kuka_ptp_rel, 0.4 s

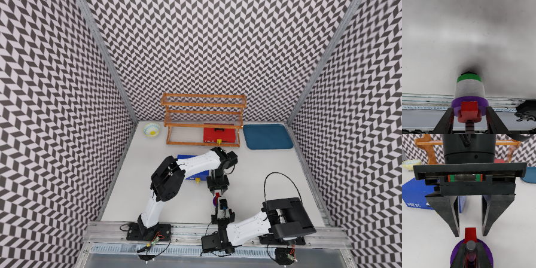R joints 99 105 48 -40 76 97, 122 -24 100, 96 12 -25, 13 -99 1, 13. L joints -55 119 95 -75 17 -62, 168 -18 84, -33 -5 -94, 14 -99 1, 38. Camera -139 46 908, 64 3 -77, 3 -100 -1

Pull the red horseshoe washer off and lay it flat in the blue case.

R: PTP_REL {A1 0.00, A2 0.01, A3 0.00, A4 0.03, A5 0.02, A6 0.11}
R: GRIP(0.0)
L: GRIP(34.8)
